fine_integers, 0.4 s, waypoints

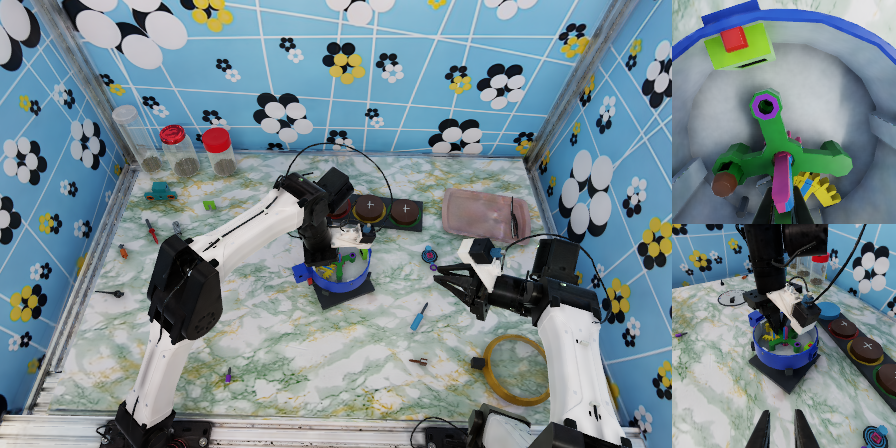R 256 -222 215, 44 84 -33, 89 -46 0, 15. L 352 -6 91, 3 -18 -98, -99 -14 0, 11. Camera -93 -31 884, 56 1 -83, 2 -100 1
25592,-22209,21472,-18530,-11229,-13101,1540,35190,-579,9136,22833,-19745,2047,1098

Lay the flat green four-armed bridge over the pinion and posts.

25593,-22207,21478,-18515,-11229,-13107,1445,35211,-606,9015,22853,-19711,2064,2598
